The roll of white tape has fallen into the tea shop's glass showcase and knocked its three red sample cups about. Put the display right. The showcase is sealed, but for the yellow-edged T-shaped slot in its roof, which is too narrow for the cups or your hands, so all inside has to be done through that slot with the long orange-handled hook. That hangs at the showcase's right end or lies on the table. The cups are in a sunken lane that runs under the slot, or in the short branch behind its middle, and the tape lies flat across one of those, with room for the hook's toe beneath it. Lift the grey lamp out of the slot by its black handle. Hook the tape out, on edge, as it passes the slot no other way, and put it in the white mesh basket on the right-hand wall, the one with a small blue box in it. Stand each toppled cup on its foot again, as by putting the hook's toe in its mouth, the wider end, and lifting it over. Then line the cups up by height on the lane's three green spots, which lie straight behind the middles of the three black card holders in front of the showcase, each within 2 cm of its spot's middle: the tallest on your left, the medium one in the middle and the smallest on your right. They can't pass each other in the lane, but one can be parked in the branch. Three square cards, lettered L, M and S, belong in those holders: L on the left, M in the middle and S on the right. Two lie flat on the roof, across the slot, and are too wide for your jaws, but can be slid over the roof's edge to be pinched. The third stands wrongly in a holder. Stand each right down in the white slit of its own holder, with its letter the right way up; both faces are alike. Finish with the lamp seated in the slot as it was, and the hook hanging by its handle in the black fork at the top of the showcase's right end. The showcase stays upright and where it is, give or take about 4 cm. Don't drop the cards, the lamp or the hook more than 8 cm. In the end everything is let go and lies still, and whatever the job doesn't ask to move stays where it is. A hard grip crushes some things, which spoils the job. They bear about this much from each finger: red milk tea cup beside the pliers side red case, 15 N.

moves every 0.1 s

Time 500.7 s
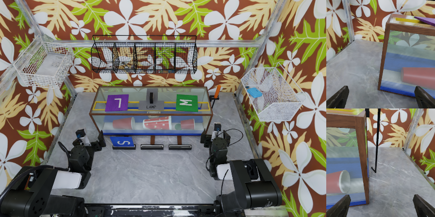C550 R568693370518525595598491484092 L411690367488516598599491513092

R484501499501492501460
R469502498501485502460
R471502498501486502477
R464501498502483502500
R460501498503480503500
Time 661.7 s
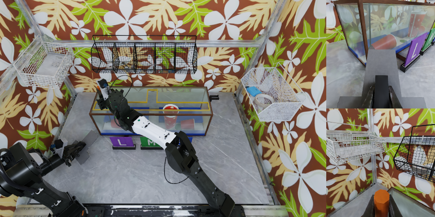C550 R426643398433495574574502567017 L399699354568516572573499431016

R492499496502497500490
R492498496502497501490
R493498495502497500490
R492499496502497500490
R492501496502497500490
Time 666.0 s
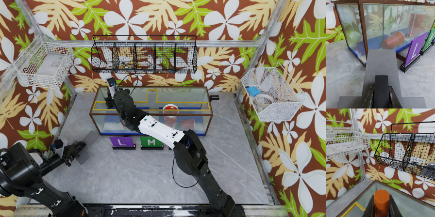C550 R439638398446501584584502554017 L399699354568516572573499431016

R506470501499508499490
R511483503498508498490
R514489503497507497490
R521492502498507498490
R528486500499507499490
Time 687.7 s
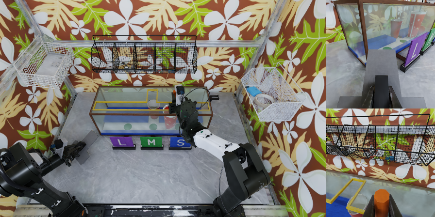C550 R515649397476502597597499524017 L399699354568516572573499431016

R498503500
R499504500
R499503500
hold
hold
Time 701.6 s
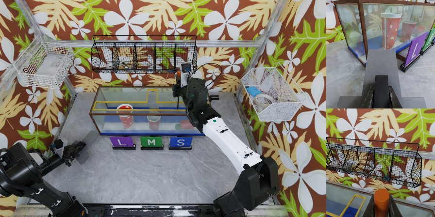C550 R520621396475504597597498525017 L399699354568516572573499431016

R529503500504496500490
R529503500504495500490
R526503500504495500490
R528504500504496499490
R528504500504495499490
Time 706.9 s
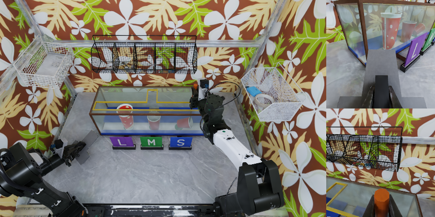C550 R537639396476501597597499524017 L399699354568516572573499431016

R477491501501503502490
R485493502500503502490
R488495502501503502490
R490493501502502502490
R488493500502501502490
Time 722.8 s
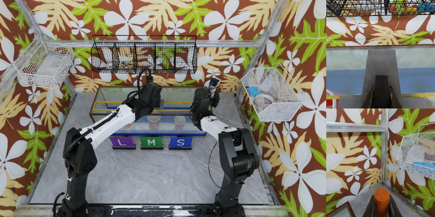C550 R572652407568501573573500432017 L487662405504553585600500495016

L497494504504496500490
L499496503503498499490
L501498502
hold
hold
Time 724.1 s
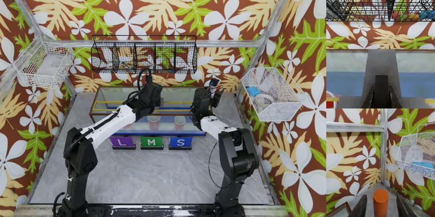C550 R572652407569501573573500431043 L486661406502550587600500498016

R492499494 L502508499
R485499486 L501508500
R479500479 L500507500
R476500474 L500506500
R483498480 L500504500
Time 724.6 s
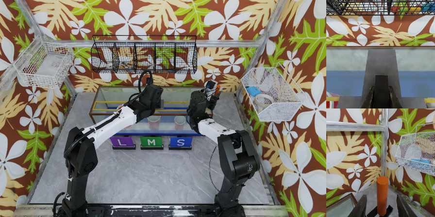C550 R567652402568501573573500432043 L487664406502550586600500498016

R487498481 L500503500
R489499482 L500502500
R488501481 L500502500
R489500485
R491500487 L500501500
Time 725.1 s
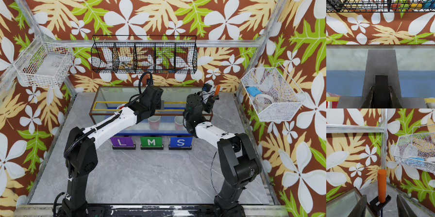C550 R563651398569500573573500431043 L487665406502550586600500498016

R493501488 L500501500
R492502487 L499502500
R491502487 L499502500
R492501487 L499502500
R492501488 L499501500
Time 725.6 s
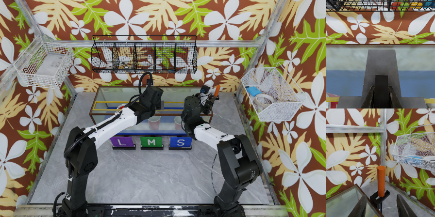C550 R560651395569500572572500431043 L487666406502550587600500498016

R494501489 L499502499
R495501492 L499502499
R497502493
R497502494
R497502495
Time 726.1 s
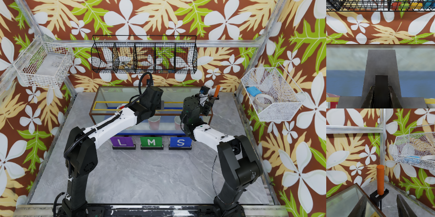C550 R559651394569500572572501431043 L487666406502550587600500498016

R497502495
R498501496
R499500498
L499502500
L499502500
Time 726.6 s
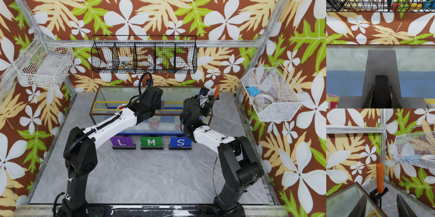C550 R559651392569500573573501431043 L487666406502549587600500498016

hold
L501502499
L501502499
L501502499
L500502499498500500540
L500502499498500500540
L500501499498500500531
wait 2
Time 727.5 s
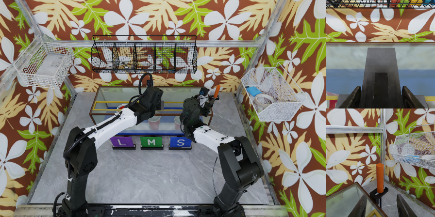C550 R559651392569500573573501431043 L487667405503551586600500497056

L500498501
L500497502
L501498502
hold
L500494490
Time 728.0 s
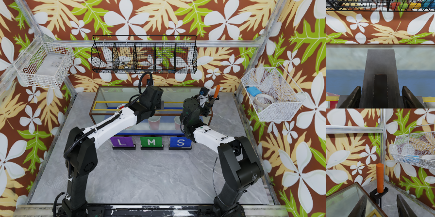C550 R559651392569500573573501431043 L487666405503551586600499497056

L499486480
L496480469
L493472459
L485468453
L479469454503498499500
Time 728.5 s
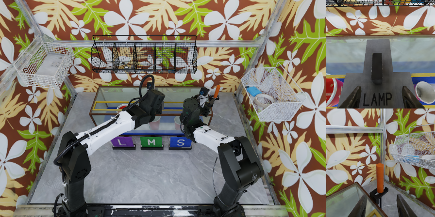C550 R559651392569500573573501431043 L488662394504553585600500495056

L477477459503497500500
L482485473502497500500
L485490477502497501500
L486492479501497501500
L485492478501497501500
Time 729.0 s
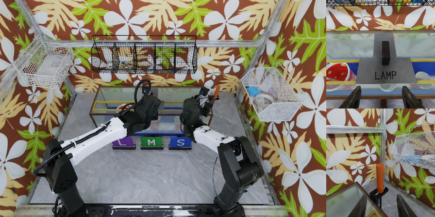C550 R559651392569500573573501431043 L484659384504553585600500496056

L485488479502498500500
L485487482503498500500
L486489484503498500500
L488490486502498500500
L489491486502498500500
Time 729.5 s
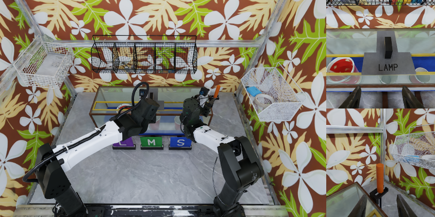C550 R559651392569500573573501431044 L482657379504552585600499496056

L489491486502498501500
L489492487502498501500
L489492490502498501500
L490493493502498500500
L490493494502498500500
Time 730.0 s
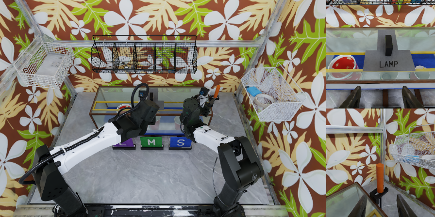C550 R559651392569500573573501431044 L482657377504552585600499496056

L490493494502498500500
L491492495502498500500
L492492496
L496495498
L498500499
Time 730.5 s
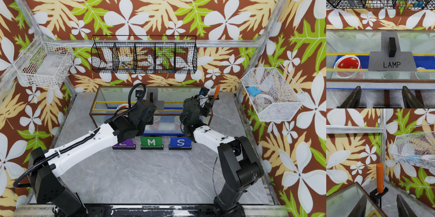C550 R559651392569500573573501431044 L479654376503551586600499498056

L500502500
L501502500
hold
hold
hold
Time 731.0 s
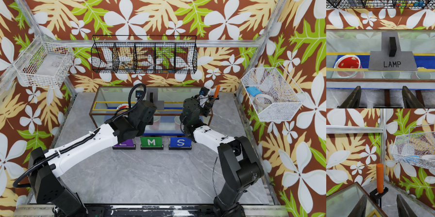C550 R559651392569500573573501431044 L479655376502551586600499498056

hold
hold
hold
hold
hold
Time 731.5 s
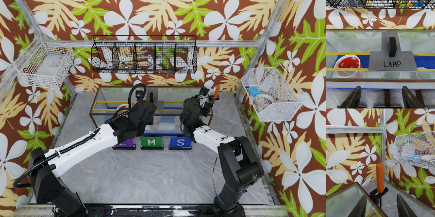C550 R559651392569500573573501431044 L479655376502551586600499498056

hold
hold
hold
hold
hold
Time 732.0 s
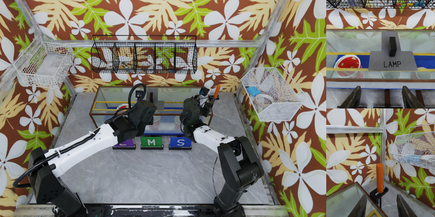C550 R559651392569500573573501431044 L479655376502551586600499498056

done
